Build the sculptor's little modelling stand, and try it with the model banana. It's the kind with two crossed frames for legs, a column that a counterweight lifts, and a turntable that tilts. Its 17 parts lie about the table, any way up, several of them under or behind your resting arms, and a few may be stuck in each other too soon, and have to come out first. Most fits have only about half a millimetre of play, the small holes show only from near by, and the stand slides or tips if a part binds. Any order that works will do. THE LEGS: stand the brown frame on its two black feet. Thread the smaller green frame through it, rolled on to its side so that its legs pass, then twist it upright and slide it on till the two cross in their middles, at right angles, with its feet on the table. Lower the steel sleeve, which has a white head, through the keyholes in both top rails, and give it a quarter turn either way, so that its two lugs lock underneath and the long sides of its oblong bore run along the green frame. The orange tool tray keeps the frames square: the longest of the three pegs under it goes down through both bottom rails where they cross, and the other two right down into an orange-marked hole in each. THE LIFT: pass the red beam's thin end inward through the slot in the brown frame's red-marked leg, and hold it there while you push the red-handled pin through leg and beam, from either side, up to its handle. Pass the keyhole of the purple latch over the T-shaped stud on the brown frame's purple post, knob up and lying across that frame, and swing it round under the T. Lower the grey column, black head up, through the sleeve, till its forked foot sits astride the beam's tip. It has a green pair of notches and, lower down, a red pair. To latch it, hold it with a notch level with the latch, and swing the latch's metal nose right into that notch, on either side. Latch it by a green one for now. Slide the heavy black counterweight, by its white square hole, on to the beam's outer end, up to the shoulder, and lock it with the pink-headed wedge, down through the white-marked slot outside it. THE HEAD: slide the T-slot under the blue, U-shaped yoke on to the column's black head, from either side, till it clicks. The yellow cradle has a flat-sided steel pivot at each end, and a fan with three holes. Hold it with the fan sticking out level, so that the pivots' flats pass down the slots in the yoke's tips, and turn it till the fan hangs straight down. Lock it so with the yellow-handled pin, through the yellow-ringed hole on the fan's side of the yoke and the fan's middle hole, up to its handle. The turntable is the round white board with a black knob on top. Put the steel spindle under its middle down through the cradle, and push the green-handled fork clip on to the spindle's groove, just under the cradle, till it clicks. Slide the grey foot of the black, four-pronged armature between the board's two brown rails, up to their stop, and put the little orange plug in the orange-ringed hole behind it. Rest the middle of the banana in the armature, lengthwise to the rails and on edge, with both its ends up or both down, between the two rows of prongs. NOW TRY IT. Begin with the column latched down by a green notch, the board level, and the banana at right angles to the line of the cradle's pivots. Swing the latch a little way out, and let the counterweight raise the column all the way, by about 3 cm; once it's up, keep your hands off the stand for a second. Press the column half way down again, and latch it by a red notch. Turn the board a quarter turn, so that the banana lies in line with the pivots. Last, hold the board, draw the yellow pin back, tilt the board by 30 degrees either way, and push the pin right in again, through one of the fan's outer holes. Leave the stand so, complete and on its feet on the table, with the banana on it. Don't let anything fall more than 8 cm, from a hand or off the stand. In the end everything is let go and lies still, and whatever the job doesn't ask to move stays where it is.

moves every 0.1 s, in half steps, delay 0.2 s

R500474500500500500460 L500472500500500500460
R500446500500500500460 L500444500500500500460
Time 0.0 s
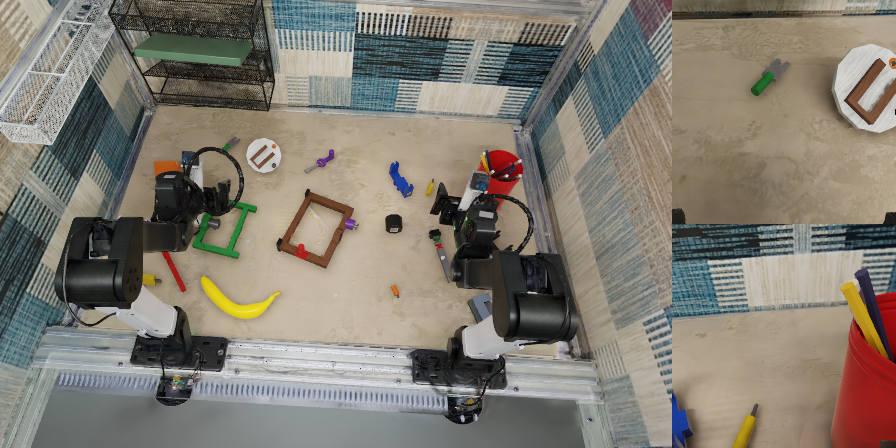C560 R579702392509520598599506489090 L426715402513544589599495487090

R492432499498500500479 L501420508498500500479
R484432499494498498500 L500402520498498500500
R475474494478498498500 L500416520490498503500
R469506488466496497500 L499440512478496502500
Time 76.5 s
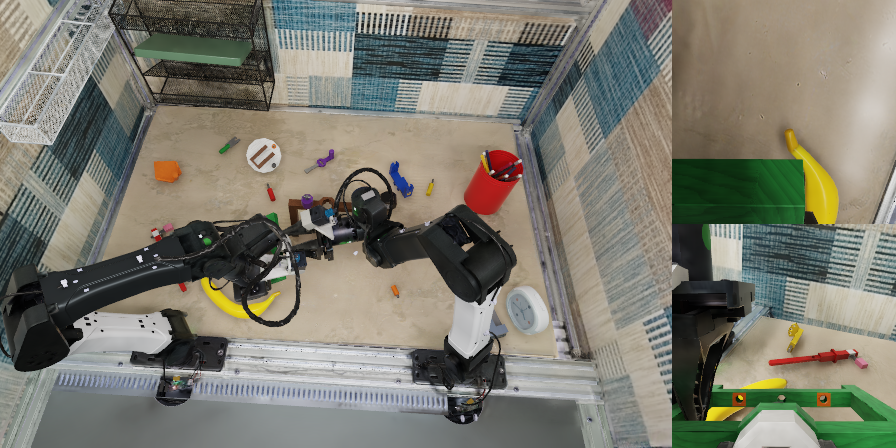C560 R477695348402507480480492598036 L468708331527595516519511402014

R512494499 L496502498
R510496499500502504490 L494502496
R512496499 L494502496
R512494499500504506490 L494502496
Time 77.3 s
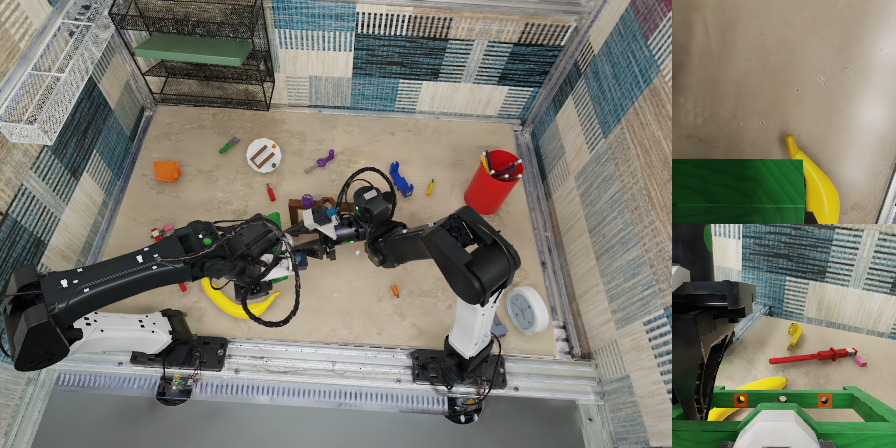C560 R478695348402507481480492598036 L469708331529595516517511402014

R510492503505506510490 L494502498
R512492503505506512490 L496502498
R512492503505506512490
R510492503505504508490
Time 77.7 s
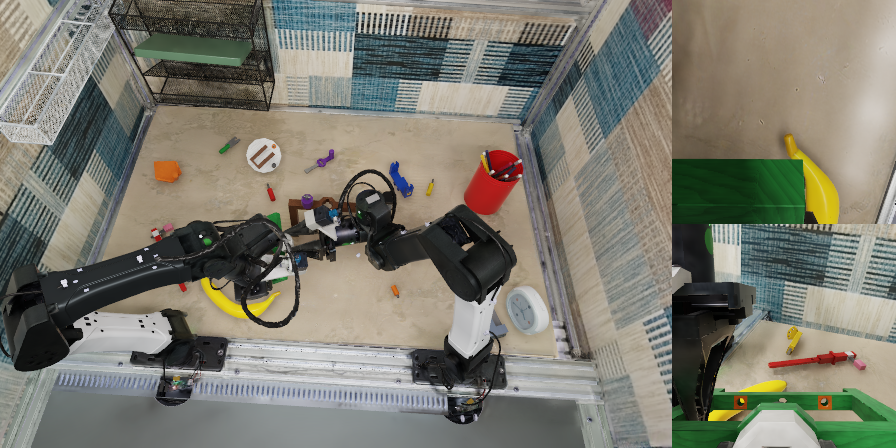C560 R479695348402504482481492598036 L469708331528595515517511402014

R508492503504502504490 L506498504
R506494504504500500490 L510496503
R506494502 L510496503502500494490
R506494504504500496490 L510496503
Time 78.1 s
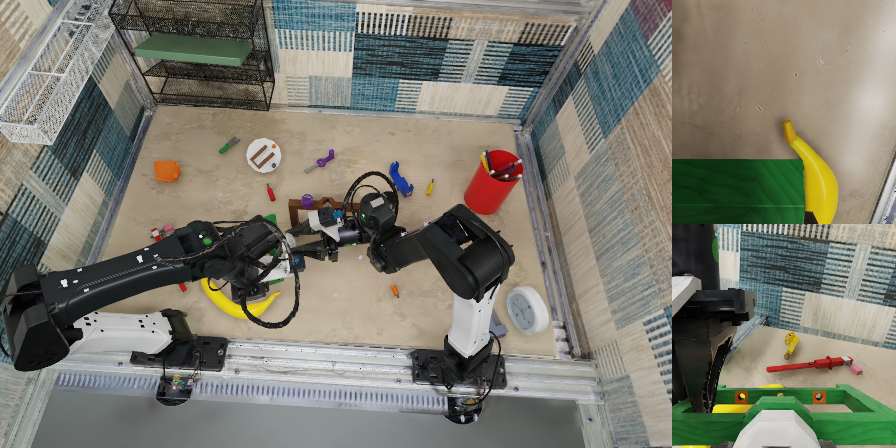C560 R479694348402501482482491598036 L467708331525596515517511402014

R506492504 L510496505
R508492503502500494490 L508496505
R506492504502498494490 L506496504
R506494504501498492490 L504498504
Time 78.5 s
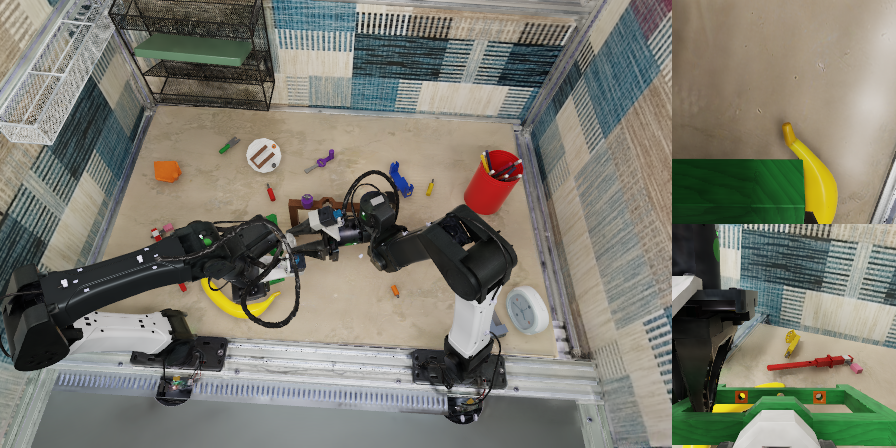C560 R480694348402503482482491598036 L467708331526596515518511402014

R506494502501498492490 L502498502
R510494501
R512492501
R514490501500500500490
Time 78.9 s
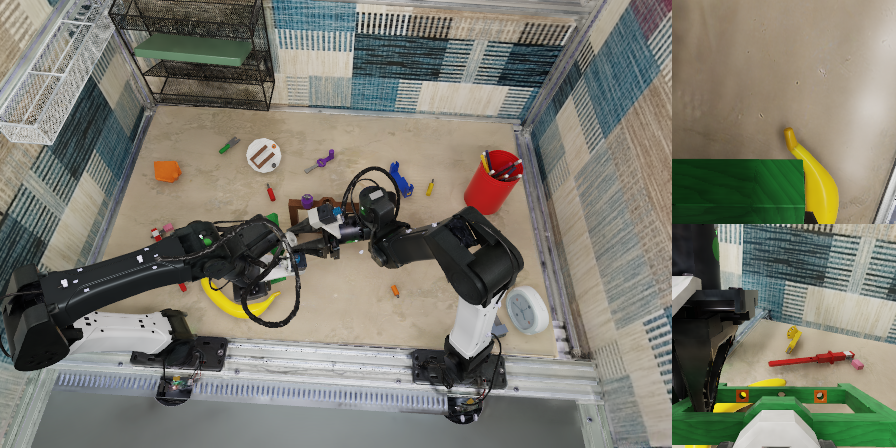C560 R480693349402505481480491598036 L468708331527595516518511402014

R516490503 L496500500
R518488503 L494502498
R520486502 L494502498
R522484502 L490502497
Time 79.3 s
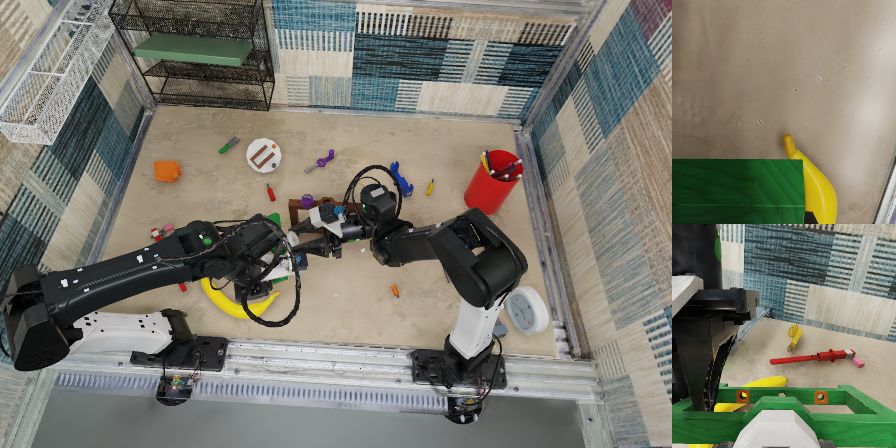C560 R481693349402506480480491598036 L469708331529595515518511402014

R522484500 L488504495
R524484500500502502490 L486504495496498506490
R526484500 L486506495496498506490
R528484500 L486506495497498508490
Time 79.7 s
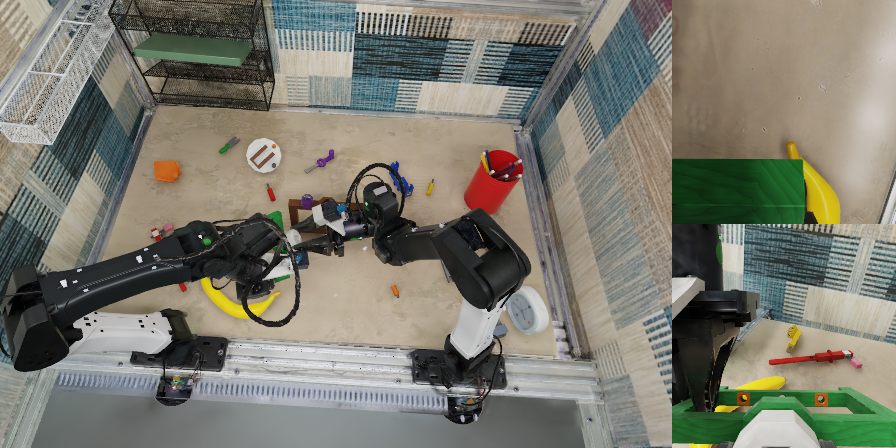C560 R483692349402506480480491598036 L470707332531594516517511402014

R530482502 L484506495499498508490
R528482502 L482506495499498510490
R526484500 L480508496497498510490
R524484500 L477510494497496510490
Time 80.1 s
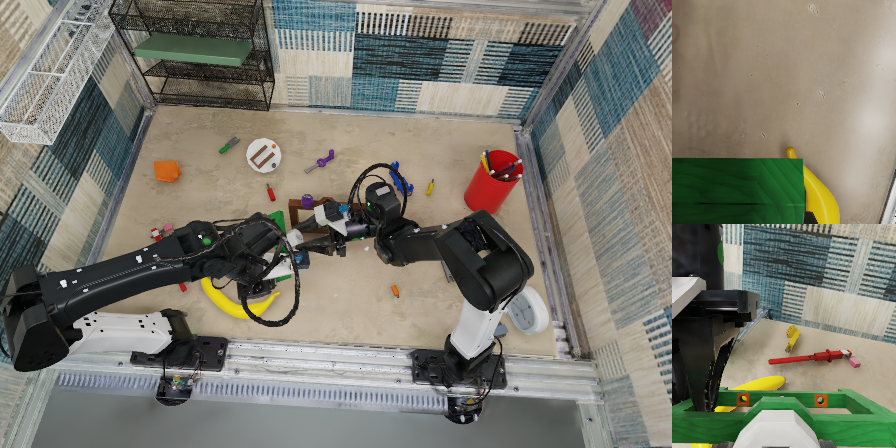C560 R484691349402506481481491598036 L471707332533593516517511402014

R524486500 L477510494497496512490
R522486500 L477510494497496512490
R522486500 L477510494497496512490
R522486500 L475510494497496512490
R522486500 L475510494497496512490
R522486500 L475510494497496512490
R522486500 L475510494497496512490
R522486500 L475510492497496512490
R522486500 L475510492497496512490
R522486498 L475510492497496512490
R510494499500500500490 L475512492497496512490
R500500498 L475512492497496512490
R492504499500502498490 L475510492497496512490
R488506499 L475510494497496512490
R486506499502502496490 L479510494497496510490
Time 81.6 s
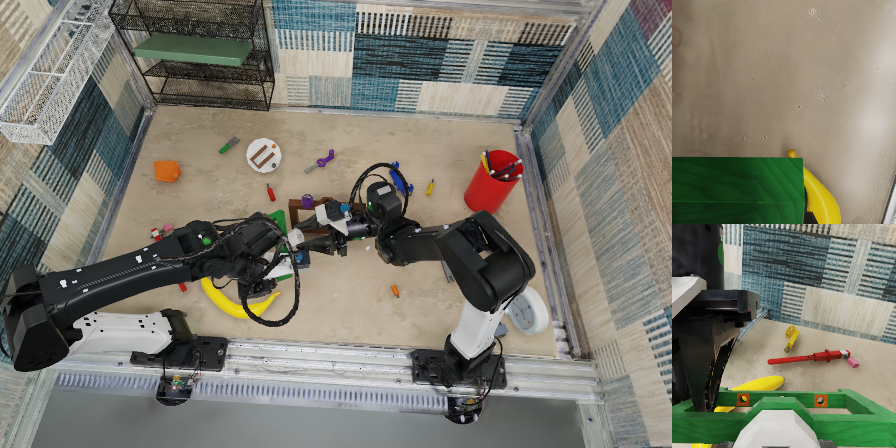C560 R484691349402506481481491598036 L472706332533593517517512402014

R486508501 L494504500
R486508503504504496490 L508500503
R484512503504504496490 L512498505
R482514501504504496490 L512498505
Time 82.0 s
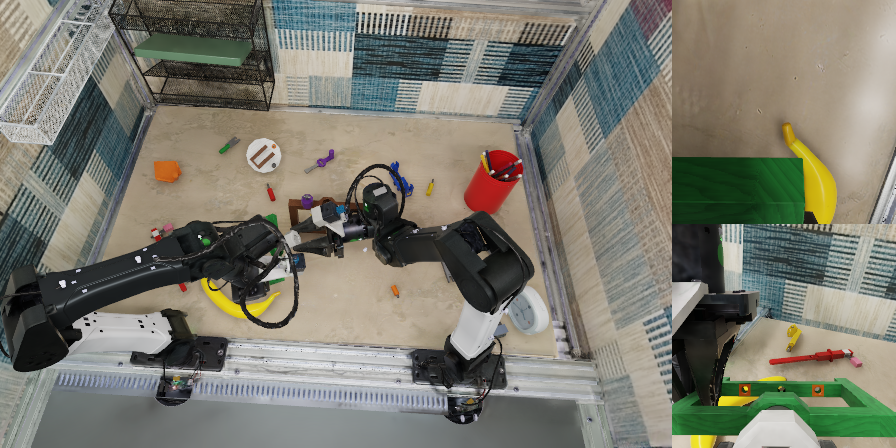C560 R482692348402507481481491598036 L467708331526595515518511402014

R482516499502504494490 L514498503502504494490
R484514501502504496490 L512500503500504494490
R486512501502504496490 L514498503500504494490
R488510503 L516496503502504494490
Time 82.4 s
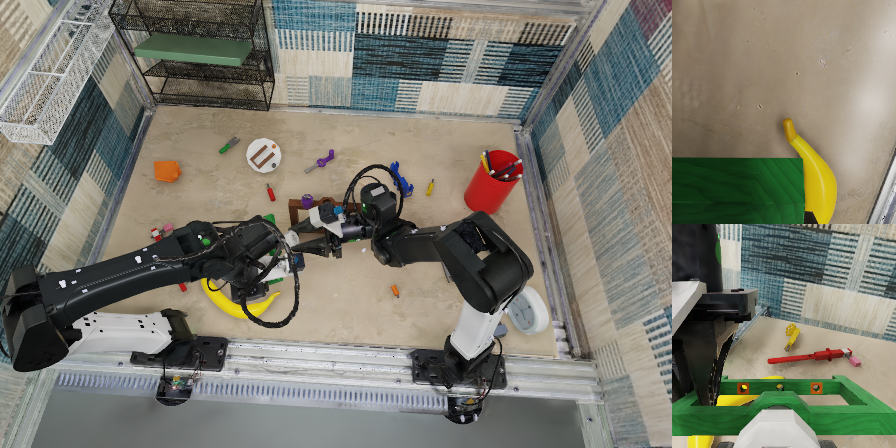C560 R481692348402508482481491598036 L466708331524596515519511402014

R488508503 L516496503502504494490
R488508501 L516496505502504494490
R488508501 L516496505502504494490
R488508501 L516496505502504494490
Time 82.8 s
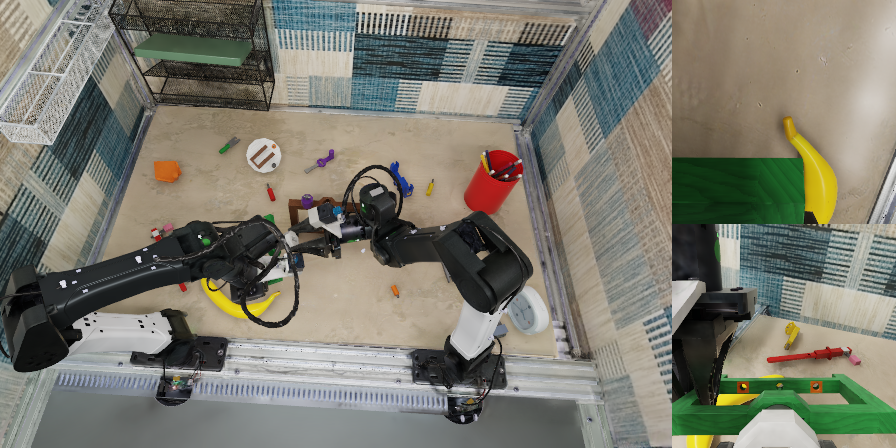C560 R481692348402508482482491598036 L466708331524596515519511402014

R490506501 L516494503504504494490
R492506501 L516494505503504492490
R494504500 L516492505503502492490
R494502500 L518490505503502492490
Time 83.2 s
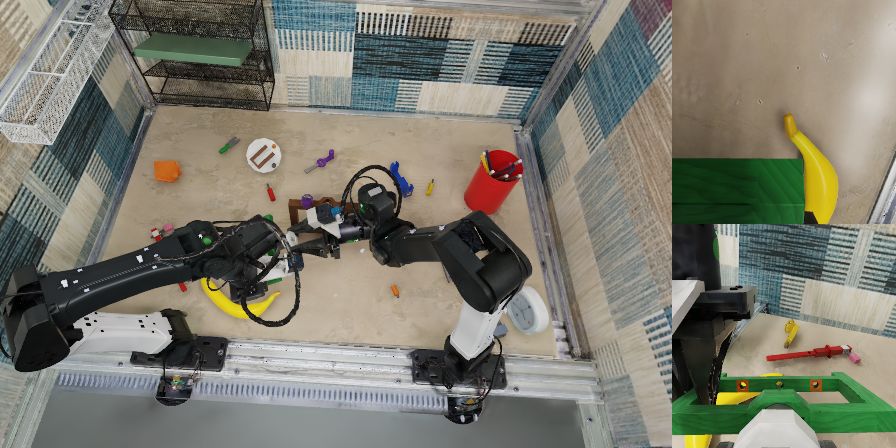C560 R480693348402509483482491598036 L465709331523596515519510402014

R496502502 L519490507503502492490
R496502502 L519490507503502492490
R496502502 L521490506503502490490
L521490506503502490490
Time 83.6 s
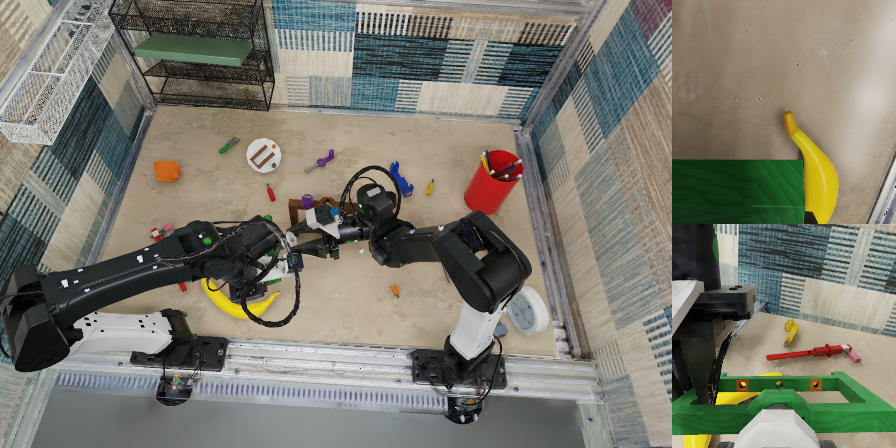C560 R480693348402509483482490598036 L465709331522596515519511402014

L521488506503502490490
L521488506503502490490
L521488506503502490490
L521488506503502490490
R500500502500500502490 L521488506503502490490
R500500500498498504490 L521488506503502490490
R502502502 L521488506503502490490
R502500502496498506490 L522488504503504490490
R504500502496498506490 L522488504503504488490
R506500502497498508490 L522488504503504488490
R508500501497498508490 L524488504503504488490
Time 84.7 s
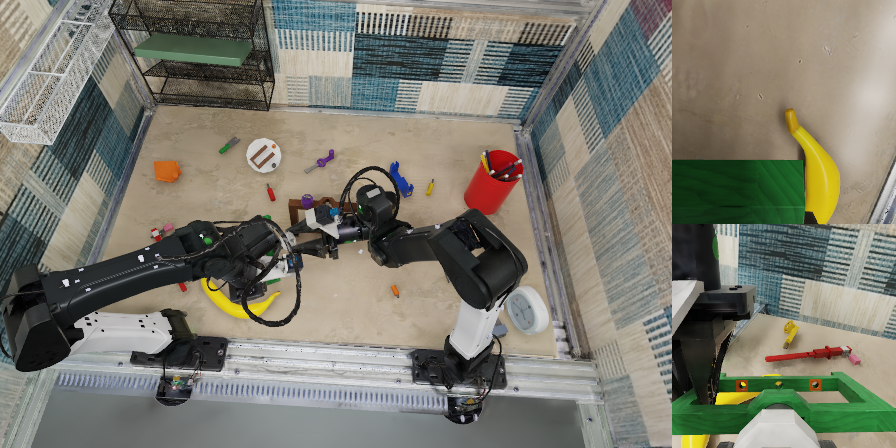C560 R480694349402508482482490598036 L465709331521597515520511403014

R510500499497496508490 L524488502503506488490
R512498499497496508490 L526486502503508488490
R512498499495496508490 L520488500503506490490
R516492497496496506490 L500496494
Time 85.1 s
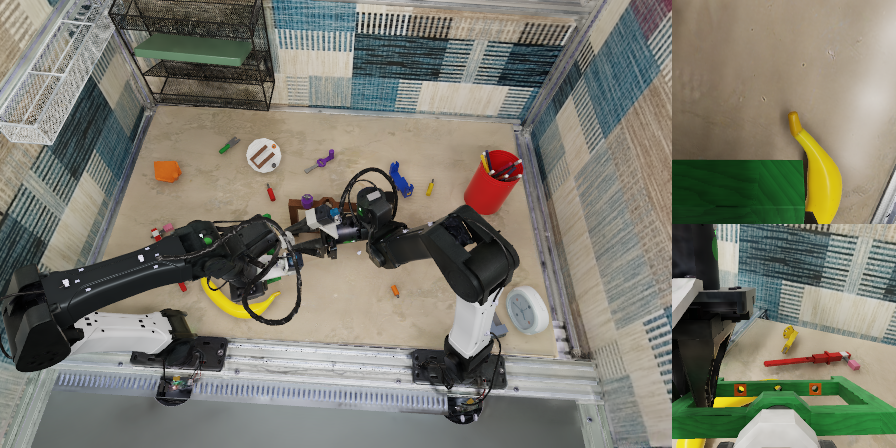C560 R479695349402505482482490598036 L466709332524596516520511403014

R518490497 L496496494
R520490498498496500490 L498496494
R522488498 L498496494
R522488498498494498490 L498496496
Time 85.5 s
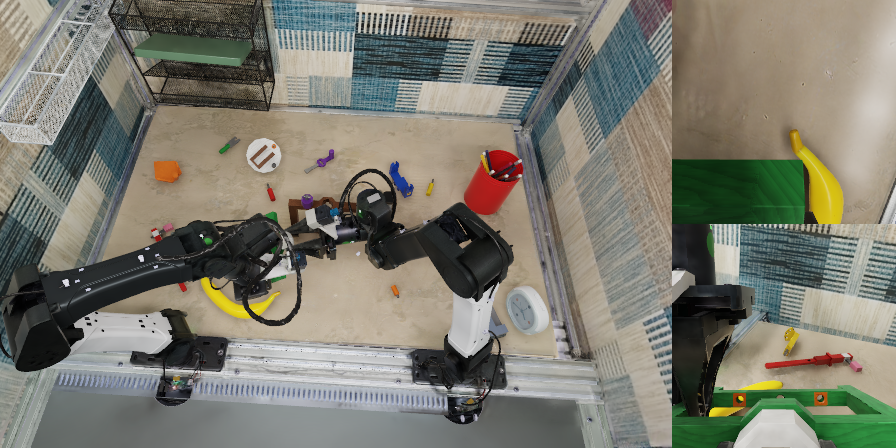C560 R479695349402503481481491598036 L468708332527595517519512403014

R522486500498494496490 L496496496
R522486500500494496490 L496496498
R524486500498496496490 L496496500
R524488500498496496490
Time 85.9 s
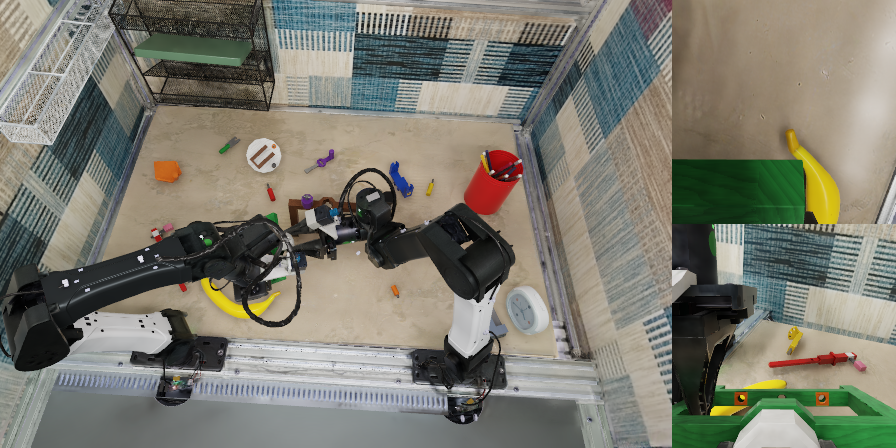C560 R479695349402504480479491597036 L468708332527595516519511402014

R526488502496496494490 L496500500
R526488502496496496490 L494500502
R526488504496496496490 L494502502
R526490504496496500490 L494502502
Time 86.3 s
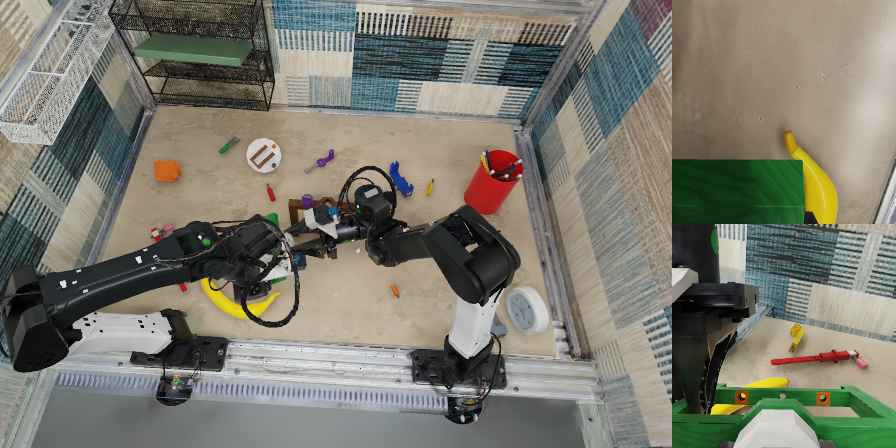C560 R479694348402507479478491597036 L468708331528595516518511402014

R526490504496498502490 L494502502
R526490504496500504490 L494504502
R526490504496500506490 L494504500
R526494502494502506490 L492506501
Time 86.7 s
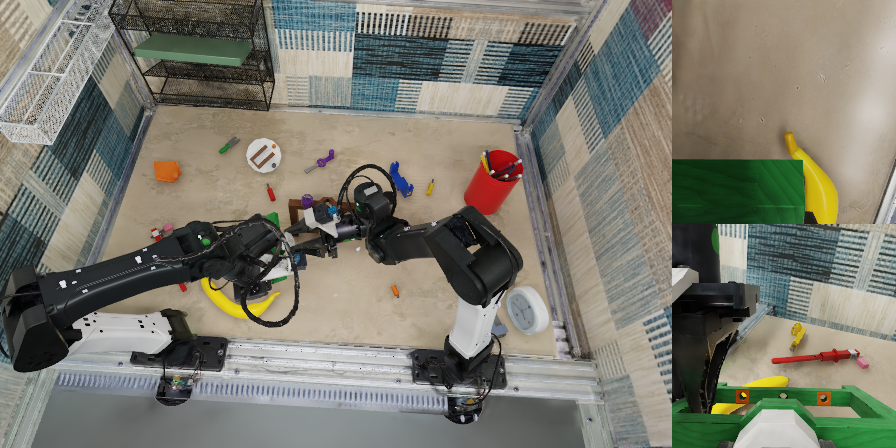C560 R479694348403507478478490597036 L469707331529594516518511402014

R524494504493502507490 L490508499
R524496504493502507490 L490508499
R522496504494502506490 L490508499498496506490
R522496504494500506490 L490508499498496504490
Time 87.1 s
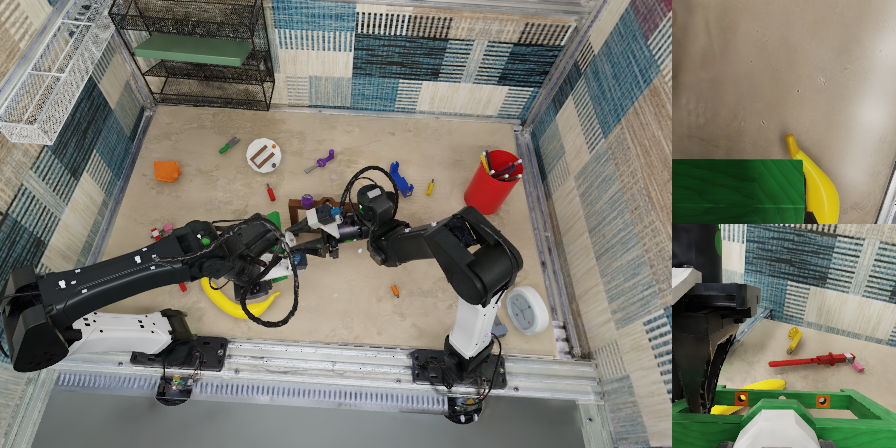C560 R480693348402505480479489597036 L469707332529594516517511402014

R518496505494500504490 L488508499496496506490
R514498505 L486510495497496508490
R508500503 L481512493495496508490
R504502502 L481512493495496510490
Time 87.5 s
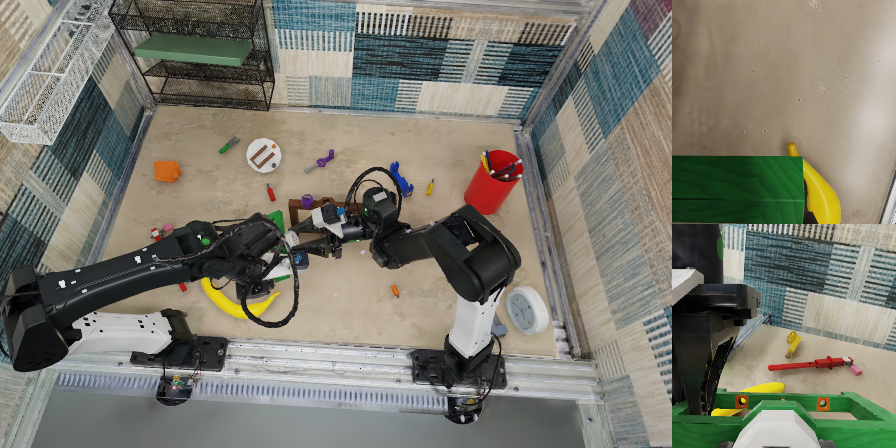C560 R482693349402502480480489597036 L471706332532593517517512402014

L479514494495496510490
L479512494495496510490
L479512494495496510490
L479512494497498510490
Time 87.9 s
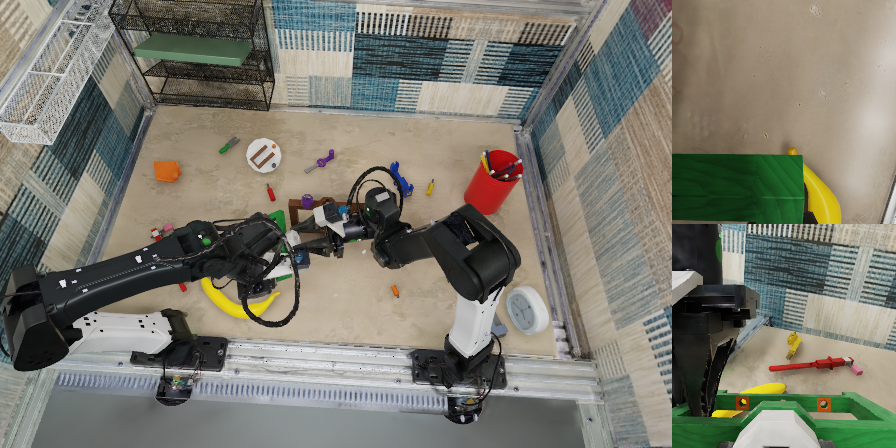C560 R482693349402501480480491598036 L471706332532593517517512402014

L479512494497498510490
L479512494497496510490
L479512494497496510490
L479512494497498510490
R502500500 L479512494497498510490
R502500500500502502490 L479512494497498510490
R504500500500502504490 L479512494497498510490
R504500502502502506490 L477512494497498510490
R502498502502502506490 L478510496497496510490
R502496502502504506490 L478510496497496510490
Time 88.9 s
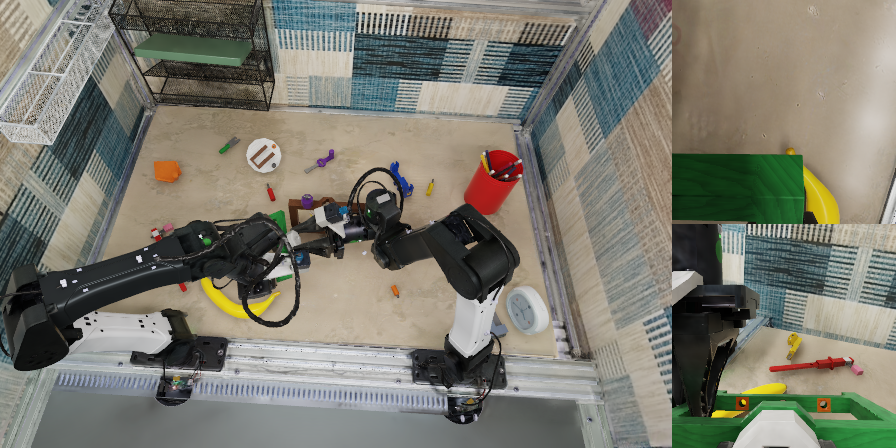C560 R482693349402501480480491598036 L472706332532593516517511402014

R504496502503504508490 L478510496497496510490
R504496502503504508490 L478510496497496510490
R502494504505504508490 L478510498499496510490
R502494504505506508490 L478510498499496510490
